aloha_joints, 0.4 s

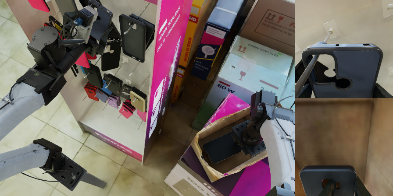R joints 17 124 101 -70 4 50, 392 -207 57, -2 -9 -100, -54 -84 9, 30. L joints 8 63 45 16 4 21, 392 352 327, 100 7 -3, 6 -93 -36, 86. Camera 65 -33 809, 37 24 -90, 54 -84 0
[0.135, 1.100, 0.789, 0.284, 0.066, 0.369, 0.94, 0.294, 2.156, 1.770, -1.226, 0.078, 0.866, 0.33]

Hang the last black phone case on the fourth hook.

[0.145, 0.934, 0.689, 0.220, 0.078, 0.370, 0.93, 0.301, 2.066, 1.984, -1.359, 0.135, 0.832, 0.29]
